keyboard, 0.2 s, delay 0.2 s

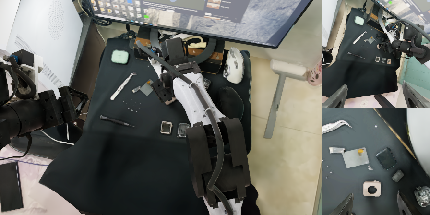R 21 883 328, -14 96 26, 82 -3 56, 62. L -194 605 188, 41 78 47, 86 -50 7, 83. Camera 949, 0 96 28, 100 0 0

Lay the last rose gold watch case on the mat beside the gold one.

R> r1 L> x1
